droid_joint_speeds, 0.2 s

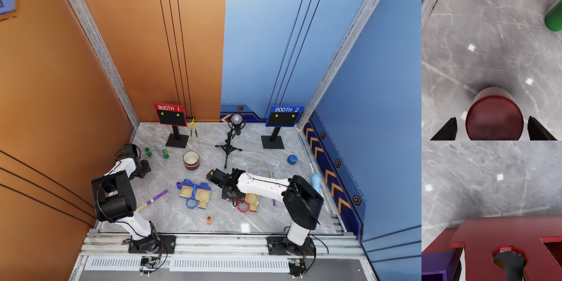R joints 55 103 67 -53 13 63, 213 -66 39, 20 -12 -97, -15 -98 9, 62. L joints 19 97 57 -29 -4 -10, 340 439 40, 32 19 -93, 50 -87 0, 72. Camera -122 41 892, 63 1 -78, 1 -100 -1

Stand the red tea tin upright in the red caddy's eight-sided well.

[0.00, 0.00, 0.00, 0.00, 0.00, 0.00, 0.34, 0.03, 0.08, -0.04, 0.13, 0.01, 0.03, 0.24]
